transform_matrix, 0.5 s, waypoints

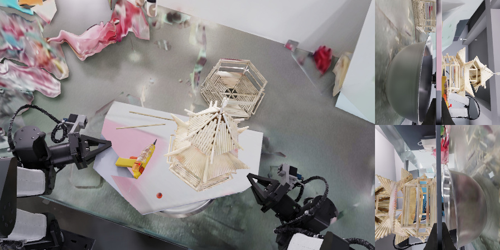R 295 -189 138, 47 88 -5, -6 -2 -100, 5. L 265 217 139, 55 -84 -4, 6 -1 100, 4. Camera -4 6 859, 49 2 -87, 26 -96 12
right matrix: 0.880 -0.063 0.471 0.295 -0.473 -0.023 0.881 -0.189 -0.045 -0.998 -0.050 0.138; gripper: 0.005
left matrix: 0.834 0.058 0.548 0.265 0.550 -0.008 -0.835 0.217 -0.044 0.998 -0.039 0.139; gripper: 0.004

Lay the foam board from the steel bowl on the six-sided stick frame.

right matrix: 0.885 -0.014 0.466 0.297 -0.466 -0.037 0.884 -0.189 0.005 -0.999 -0.040 0.145; gripper: 0.000
left matrix: 0.836 0.018 0.548 0.269 0.548 -0.030 -0.836 0.220 0.002 0.999 -0.035 0.146; gripper: 0.000
